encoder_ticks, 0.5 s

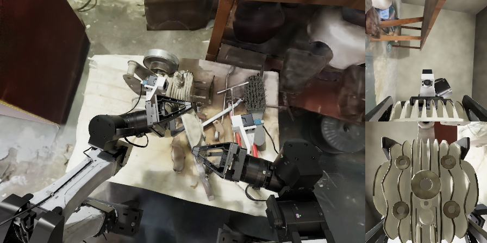R joints 16 60 45 -10 -66 64, 217 -8 278, 10 98 -16, 3 -17 -99, 93. L joints -9 82 30 71 59 -108, 307 36 274, 34 -92 17, -4 16 99, 94. Camera 146 17 751, 28 6 -96, 21 -98 0
2227,2735,2560,1937,1293,2772,93,1948,2980,2391,2853,2722,817,94

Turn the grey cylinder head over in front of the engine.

2225,2729,2556,1923,1290,2754,52,1941,2977,2378,2868,2709,819,53
